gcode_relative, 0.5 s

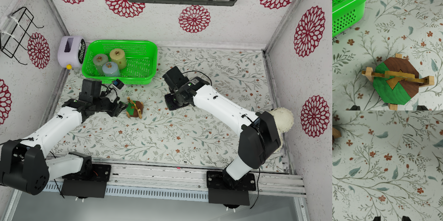R 284 -51 159, 34 22 -91, 44 -90 -5, 21. L 287 179 130, 52 -47 -71, -65 -76 4, 55. Camera -164 -44 912, 48 3 -88, 6 -100 0

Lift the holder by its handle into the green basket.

T1 G91 G1 X0.4 Y0.1 Z-0.2 A0.3 B0.2 C0.0 S21.3
T2 G91 G1 X-1.9 Y-9.4 Z-1.8 A-0.2 B-1.5 C-2.8 S55.3
